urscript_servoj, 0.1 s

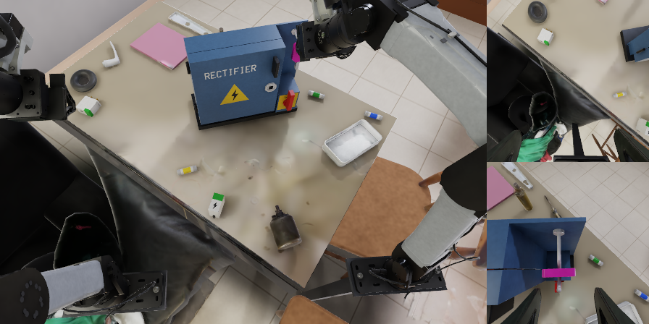R joints 25 105 107 -53 11 12, 449 -136 254, 64 10 -76, 16 -99 1, 54. L joints 13 76 98 -85 5 11, 266 359 304, 47 2 -88, 2 -100 -1, 92. Camera -60 53 693, 46 -5 -88, -6 -100 2
servoj([0.4383, 1.8314, 1.8744, -0.9332, 0.1860, 0.2094]) # right
rq_move(105) # right
servoj([0.2341, 1.3210, 1.7151, -1.4864, 0.0927, 0.1977]) # left
rq_move(0) # left

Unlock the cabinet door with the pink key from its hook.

servoj([0.4418, 1.8353, 1.8791, -0.9360, 0.1594, 0.1986]) # right
rq_move(104) # right
